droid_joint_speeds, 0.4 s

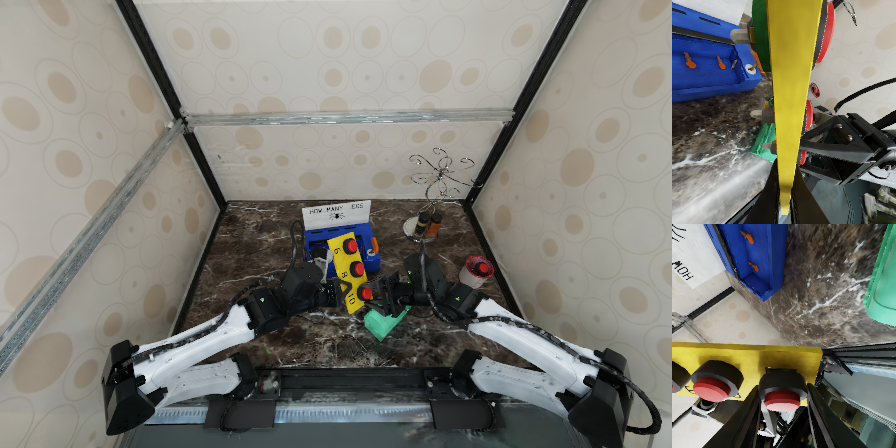R joints 44 57 43 -21 -21 112, 185 -40 216, 28 79 -55, -72 -21 -67, 45. L joints -56 60 47 -18 1 -51, 193 16 239, 48 -71 -51, -30 -68 67, 8. Camera -135 40 883, 65 1 -76, 0 -100 -1

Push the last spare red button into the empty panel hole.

[-0.16, 0.17, 0.08, -0.04, -0.35, -0.12, 0.56, 0.00, 0.00, 0.00, -0.01, -0.03, -0.02, 1.00]
